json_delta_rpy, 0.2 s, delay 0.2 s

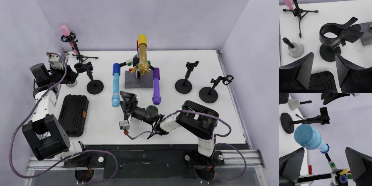R 262 110 190, 41 91 9, 5 -12 99, 88. L 405 379 220, 88 -28 -38, -24 -96 14, 50. Camera -157 12 948, 51 1 -86, -1 -100 -1

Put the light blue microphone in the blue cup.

{"right": {"position": {"x": -0.1, "y": -0.4, "z": 0.7}, "rotation": {"roll": 0.1, "pitch": -0.3, "yaw": -0.1}}, "left": {"position": {"x": 4.6, "y": 13.1, "z": -14.1}, "rotation": {"roll": 1.0, "pitch": -0.2, "yaw": 2.3}}}
